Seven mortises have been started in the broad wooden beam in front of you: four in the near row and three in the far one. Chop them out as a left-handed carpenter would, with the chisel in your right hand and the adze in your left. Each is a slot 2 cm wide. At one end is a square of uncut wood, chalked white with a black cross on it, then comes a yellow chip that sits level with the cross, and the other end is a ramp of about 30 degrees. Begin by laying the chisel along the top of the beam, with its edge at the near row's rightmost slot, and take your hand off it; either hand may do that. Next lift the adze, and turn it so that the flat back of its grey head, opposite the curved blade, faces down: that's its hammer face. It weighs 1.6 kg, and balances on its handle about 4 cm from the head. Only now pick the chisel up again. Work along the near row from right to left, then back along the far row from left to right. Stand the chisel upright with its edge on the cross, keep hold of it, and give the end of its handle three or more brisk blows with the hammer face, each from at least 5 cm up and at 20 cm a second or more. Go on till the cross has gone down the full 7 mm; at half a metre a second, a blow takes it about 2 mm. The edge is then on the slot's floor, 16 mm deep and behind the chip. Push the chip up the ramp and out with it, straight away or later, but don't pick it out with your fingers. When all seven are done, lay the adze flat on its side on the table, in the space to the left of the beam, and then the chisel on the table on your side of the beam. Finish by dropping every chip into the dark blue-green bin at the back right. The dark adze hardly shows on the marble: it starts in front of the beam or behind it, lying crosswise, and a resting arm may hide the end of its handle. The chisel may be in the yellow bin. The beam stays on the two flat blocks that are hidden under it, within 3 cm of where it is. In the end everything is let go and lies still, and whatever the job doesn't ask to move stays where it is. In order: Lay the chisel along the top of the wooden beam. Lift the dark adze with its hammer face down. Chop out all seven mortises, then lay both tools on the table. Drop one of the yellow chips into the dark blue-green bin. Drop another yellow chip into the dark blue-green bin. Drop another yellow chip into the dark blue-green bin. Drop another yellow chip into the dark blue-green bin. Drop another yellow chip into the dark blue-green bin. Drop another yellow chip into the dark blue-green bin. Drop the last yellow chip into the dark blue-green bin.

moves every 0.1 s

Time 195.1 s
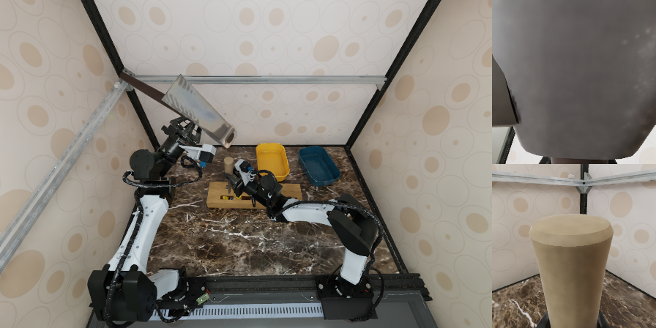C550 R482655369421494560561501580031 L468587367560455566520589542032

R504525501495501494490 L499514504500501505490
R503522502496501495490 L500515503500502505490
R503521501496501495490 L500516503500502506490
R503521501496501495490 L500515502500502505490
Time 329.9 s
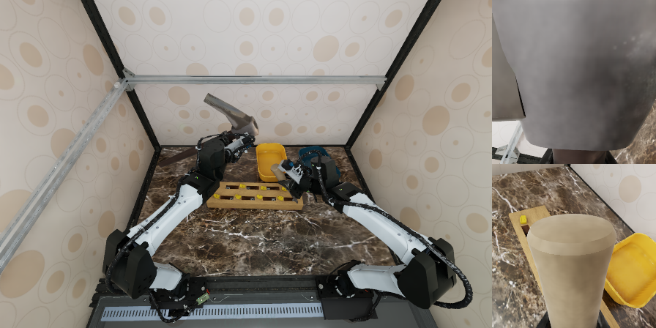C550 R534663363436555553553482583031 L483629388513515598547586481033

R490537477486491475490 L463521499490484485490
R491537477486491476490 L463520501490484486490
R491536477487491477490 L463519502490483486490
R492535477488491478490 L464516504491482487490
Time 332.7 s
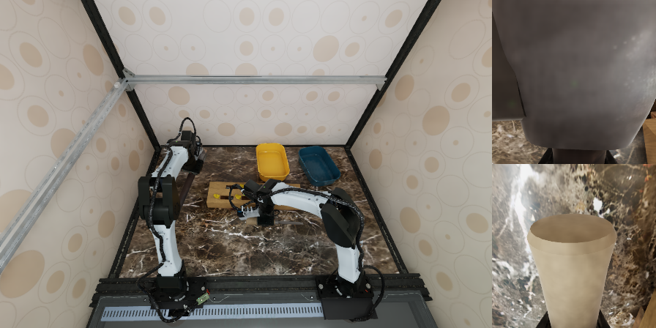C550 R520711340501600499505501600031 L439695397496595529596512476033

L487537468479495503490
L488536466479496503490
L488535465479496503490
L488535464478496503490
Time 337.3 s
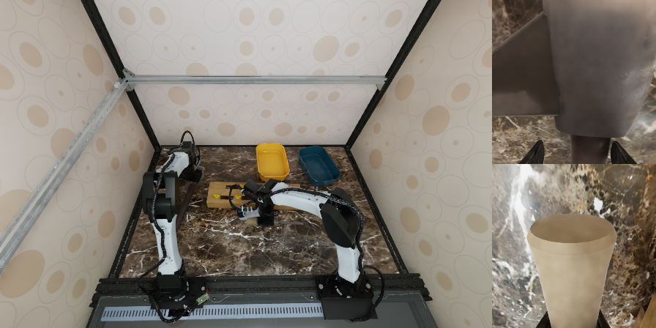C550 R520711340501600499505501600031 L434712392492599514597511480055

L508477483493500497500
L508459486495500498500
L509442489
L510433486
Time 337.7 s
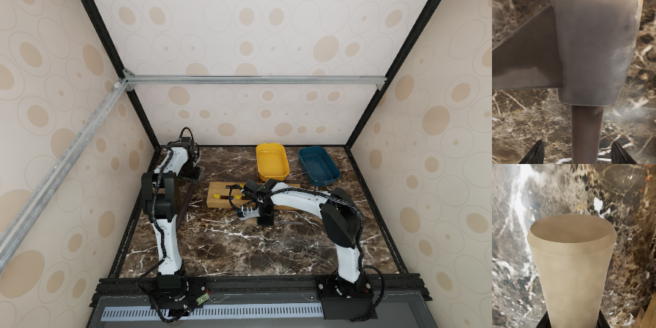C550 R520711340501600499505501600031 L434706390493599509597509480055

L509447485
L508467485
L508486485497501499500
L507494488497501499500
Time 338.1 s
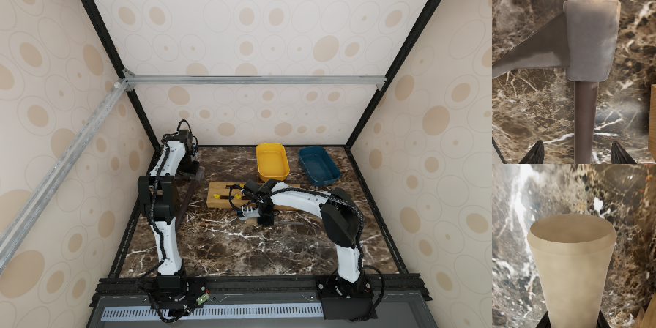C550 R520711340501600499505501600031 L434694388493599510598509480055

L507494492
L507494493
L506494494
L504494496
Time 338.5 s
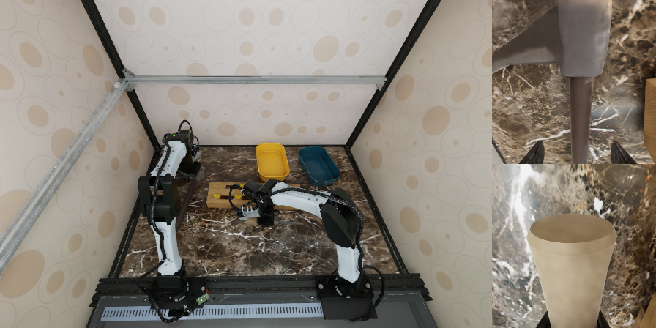C550 R520711340501600499505501600031 L436693387493599508597508479055

L501496498
hold
L499503499
L499503500
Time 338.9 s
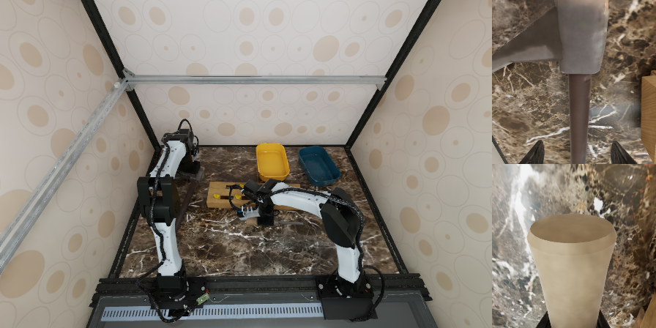C550 R520711340501600499505501600031 L436692386494599509597508479055

L499503500
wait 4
R500504499
R500506500
R500508499
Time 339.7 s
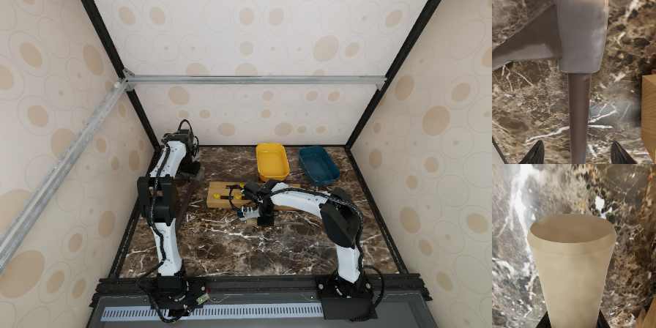C550 R521711340501600498505502600031 L436692386494599508597508479055

R500509500
R499510501
R498509501
R498510501
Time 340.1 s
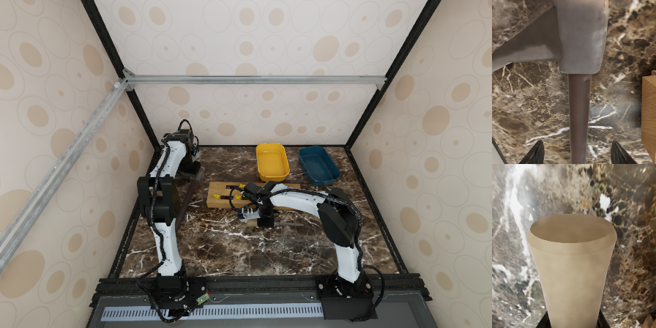C550 R521714339502600498505502600031 L436692386494599509597508479055

R498510501
R498509501
R498509502
R497510502
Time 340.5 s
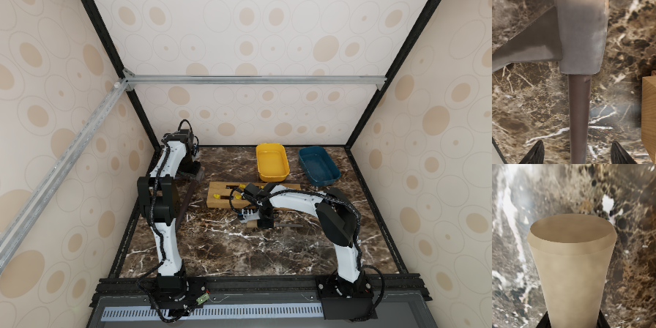C550 R521716339502600498505502600031 L436692386494599509597508479055

R498509502
R498510501
R498510501
R498509501
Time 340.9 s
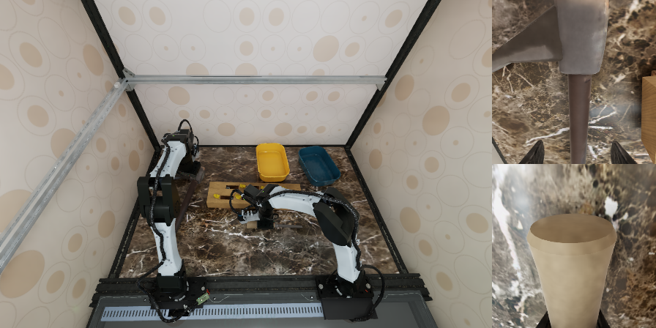C550 R521719339502600498505502600031 L436692386494599509597508479055

R498509501
R498510501
R498509501
R498510501
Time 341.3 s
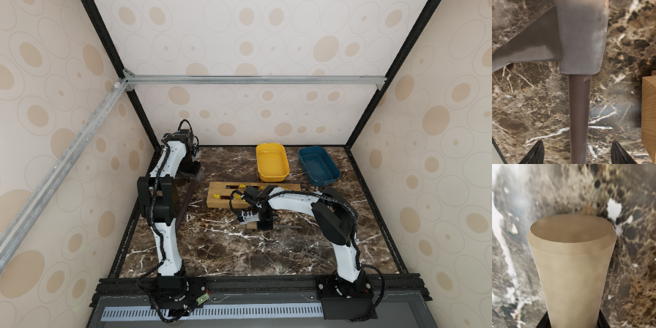C550 R521720339502600498505502600031 L436692386494599509597508479055

R498512501
R500500500500500500490
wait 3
R500500500500500500516
R500500500500500500516
R500500500500500500515
hold
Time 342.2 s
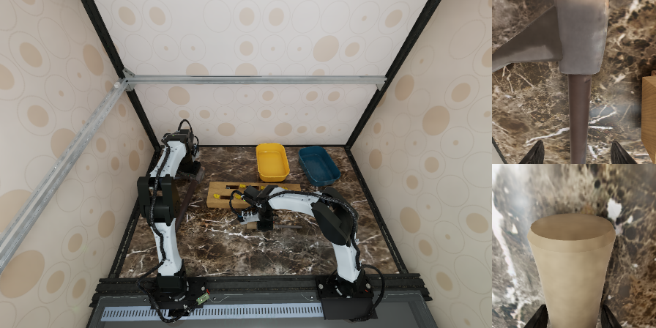C550 R521720339502600498505502600046 L436692386494599509597508479055

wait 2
R500485500
R500471500
R499451501
R499436500
R501446499
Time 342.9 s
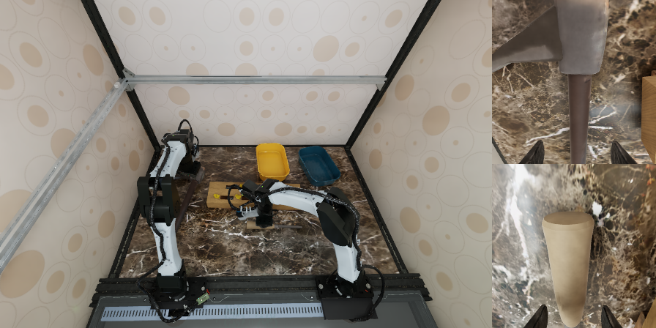C550 R519710341501600498505502600046 L436692386494599509597508479055

R504464496
R507484494
R507493495
R504493497
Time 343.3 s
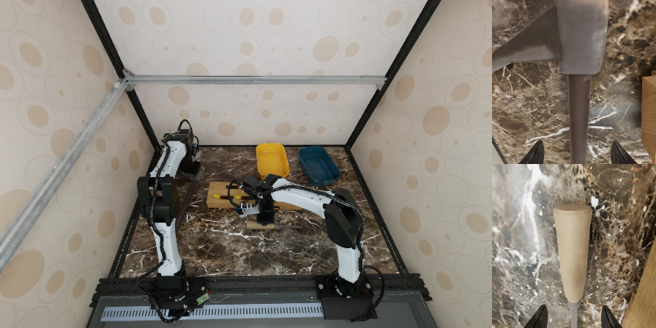C550 R520705340502600498505502600046 L436692386494599509597508479055

R502493498
R501493499
R500494500
R499494500
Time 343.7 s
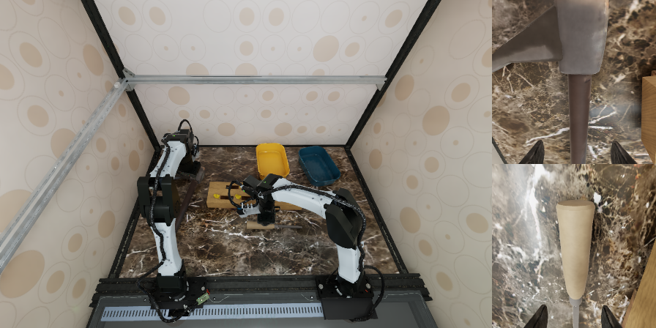C550 R521704340502600498505502600046 L436692386494599509597508479055

R499496501
hold
hold
hold
R497497512500505500500 L492497500500498500500
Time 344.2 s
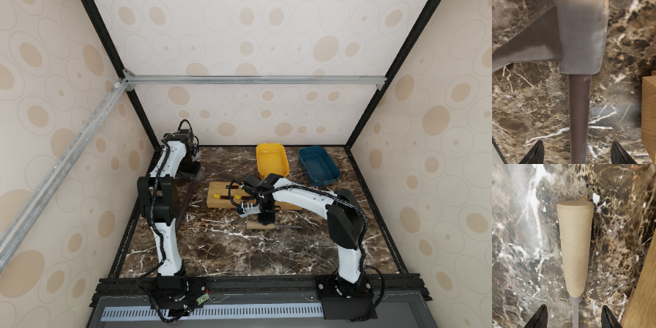C550 R521703340502600498505502600046 L436692386494599509597508479055

R496494524500510500500 L484494500500496500500
R494493534500514500500 L478491500500494500500
R497501538498516498500 L473488500500493500500
R503509536496517496500 L473486500500493500500
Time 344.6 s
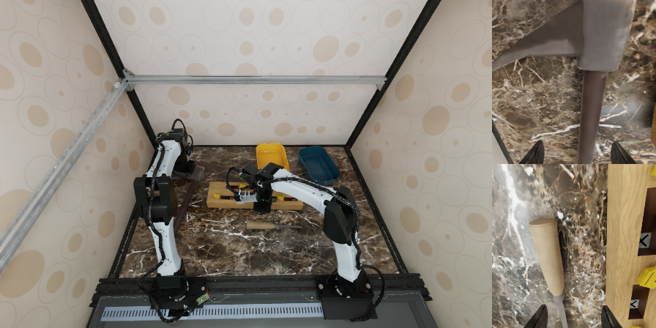C550 R517696350497600502516499599046 L430691386493599508599508485055

R504510534495518495500 L475486500500493500500
R504509530495517495496 L478487499500494500500
R503508527496515496500 L481488498500495500500
R505510521496513496500 L483489498499495500500
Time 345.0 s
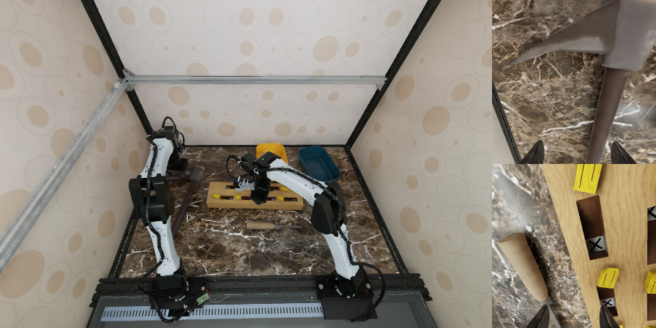C550 R515695360498600502530499595043 L423688387492599508599508491055

R507512513496509496500 L489491499500497500500
R506513511496508496500 L491493500500497500500
R506514511496508496500 L492493498
R504514514497508497500 L491493499
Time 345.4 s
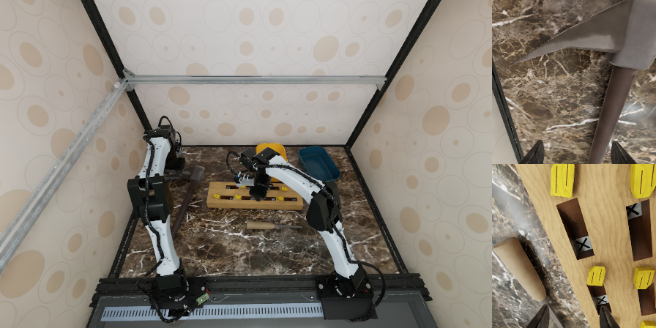C550 R515694363499600501536500593043 L421687386492599507599508493055

R505515514497507497500 L490492500500497500500
R506515512497507497500 L491492500
R505514512497506497500 L492493500
R504514512497506497500 L492493499500498500500
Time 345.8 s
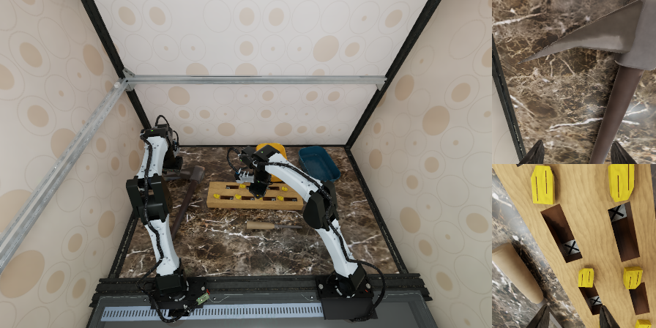C550 R515694366499600501540500591043 L419686386492599507600508495055

R504515510497505497500 L494494499
R506516507496504497500 L495494500
R507517504496503497500 L497495500
R505516504497503497500 L498495501
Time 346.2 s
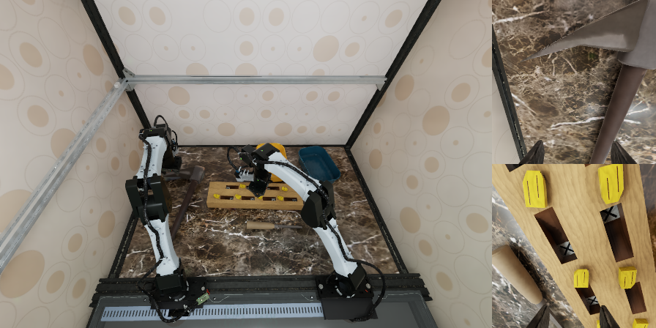C550 R515693367499600500542500591043 L418686386492599507600508496055

R504516505497503498500 L498495501
R504516505497502498500 L498495501
R503514504498502498500 L498495500
R502509503 L498497500
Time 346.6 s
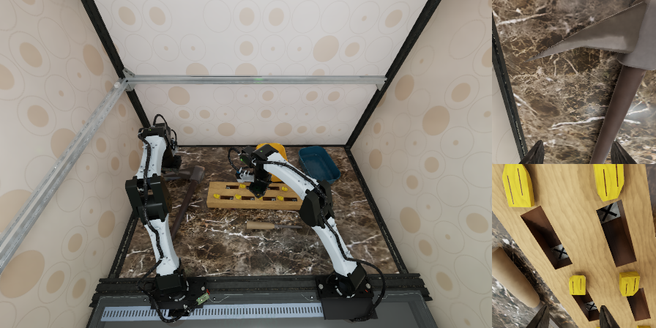C550 R517697368501600498544502590043 L417685386492599507600508496055

R500502501
hold
hold
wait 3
R500503500500496500500
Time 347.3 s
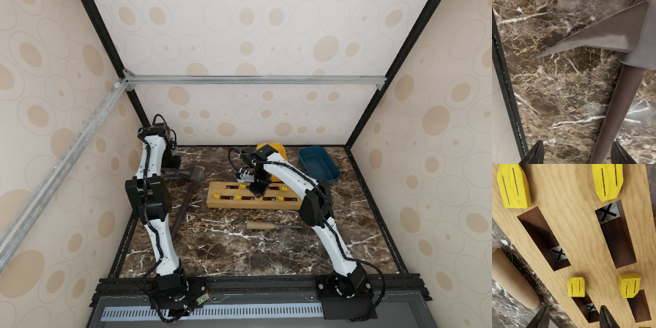C550 R517698368501600498545502589043 L417685386492599507600508497055

R501506500500492500500
R502507500500490500500
R502507500500488500500
R501503501501487501500
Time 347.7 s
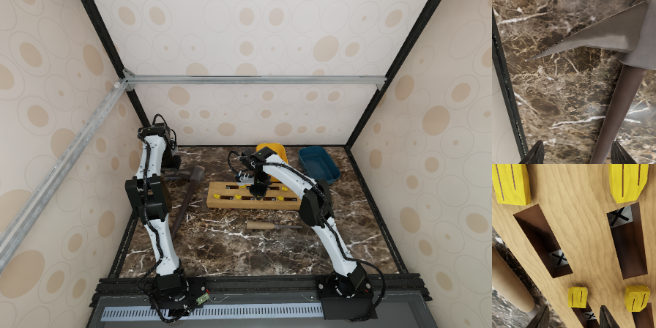C550 R517701368502600496538503592043 L417685386492599507600508497055

R501501502502488502500
R502501501502490502500
R501499502502491502500
R500493503503493503500
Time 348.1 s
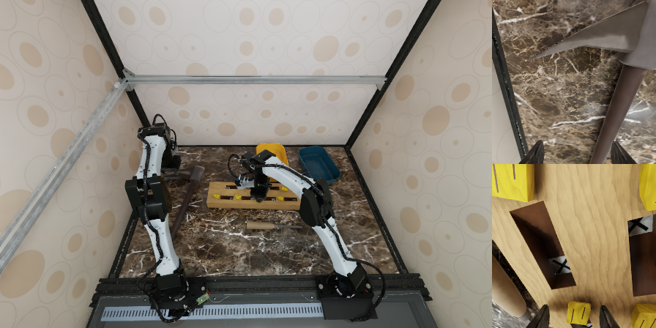C550 R517705368503600495531503595043 L417685386492599507600508497055

R500496503503495502500
R500498503503496502500
R500500500500500500500
hold
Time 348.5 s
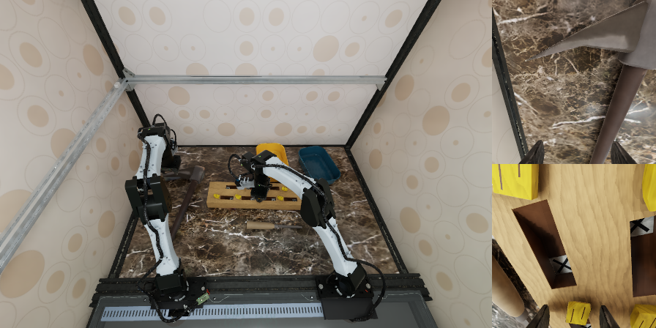C550 R517705368503600496529503596043 L417685386492599507600508497055

hold
hold
R500500500500500500464
R500500500500500500464
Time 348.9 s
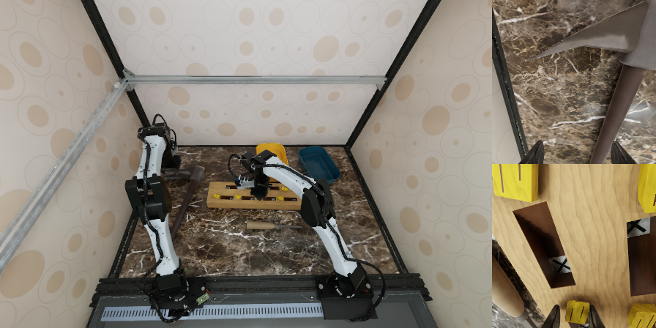C550 R517705368502600496529503596021 L417685386492599507600508497055

R500501500500500500482
R501501499500500500492
R501501499500500500492
R501501499500500500492
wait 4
R503483501
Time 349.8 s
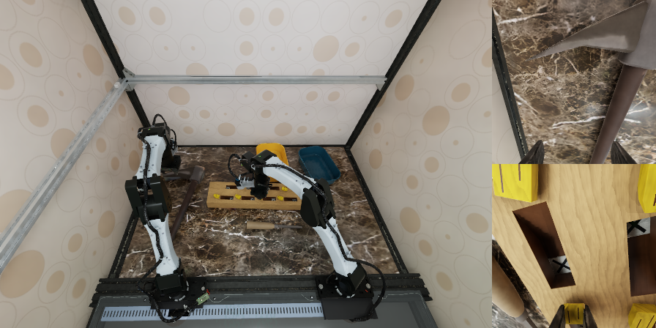C550 R517705368502600497529503596016 L417685386492599507600508497055

R506465503502501501490
R513459509503503502490
R523464511502506501490
R535477513500508499490
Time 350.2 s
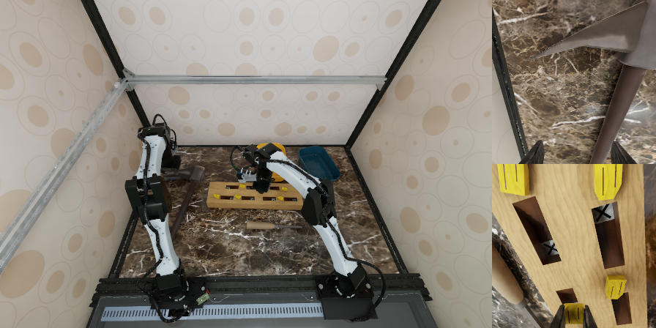C550 R519697371500600499532501595016 L417685386492599507600508497055

R540480516501509500490
R540481519503510501490
R539480519504509501490
R537479520505509502490
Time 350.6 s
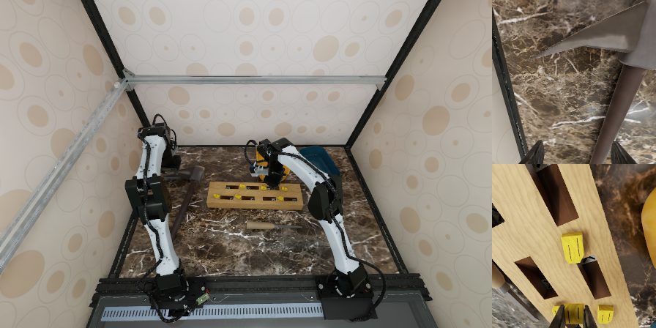C550 R533697377502600496544503590016 L417685386492599507600508497055

R535480521506508502490
R536481521506508502490
R536481521506508502490
R536481521507508502490
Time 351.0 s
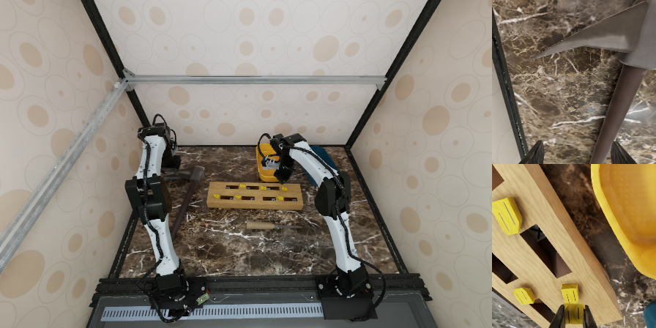C550 R544696383501600497554502584016 L417685386492599507600508497055

R536481521507508502490
R536481521508508502490
R536481522508508501490
R536480522508508501490
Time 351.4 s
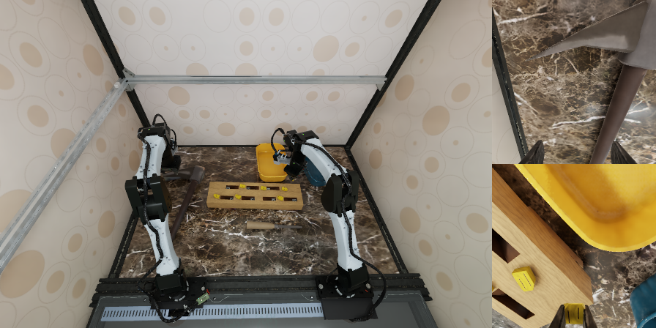C550 R556697389500600499563501577016 L417685386492599507600508497055

R536480523509508501490
R536480524509508501490
R537483525509508501490
R537485525509508501490
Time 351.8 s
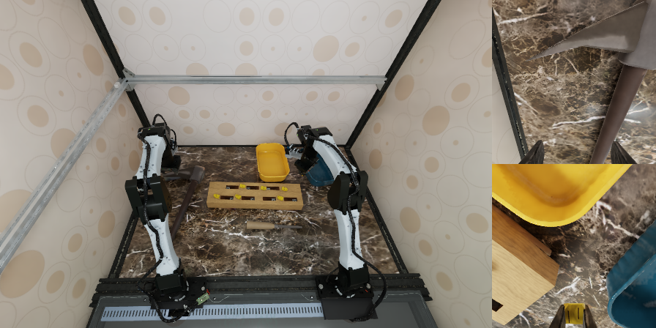C550 R569694395499600503572498570016 L417685386492599507600508497055

R537490524508508501490
R537495524507508500490
R537498525507508500490
R524500520505504500490
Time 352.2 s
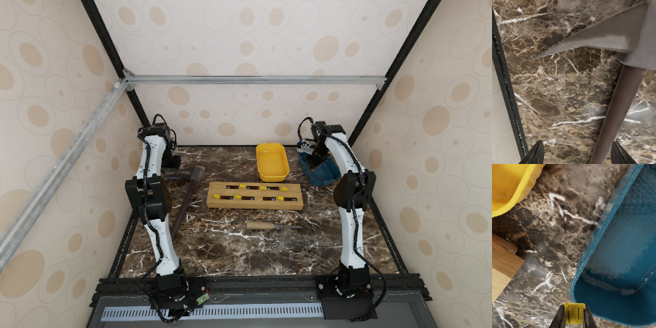C550 R583692402499600510580495560016 L417685386492599507600508497055

R521501517505504500490
R520500516505504500490
R520499517505504500490
R514498515505502500490
